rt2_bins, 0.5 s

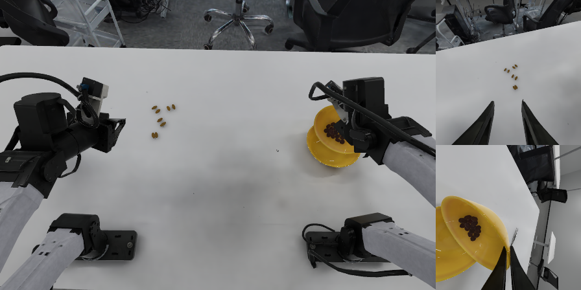R 293 -351 157, 62 -46 -63, 30 -60 74, 4. L 262 257 184, 76 -28 -59, -35 -94 0, 40. Camera -81 2 715, 46 1 -89, 1 -100 -1

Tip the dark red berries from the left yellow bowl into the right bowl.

0 115 143 130 89 94 132 255 128 128 128 128 128 128 144
